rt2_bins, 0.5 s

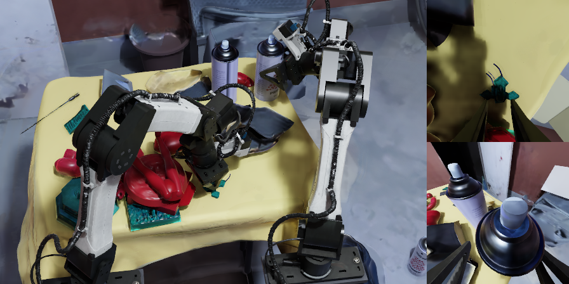R 529 -235 118, 55 72 -42, 78 -62 -3, 94. L 248 -40 29, 7 -14 -99, -91 -40 0, 37. Camera -576 51 1125, 65 -8 -76, -12 -99 0

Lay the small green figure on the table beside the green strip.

0 133 134 128 128 128 128 0 128 127 122 128 128 128 159
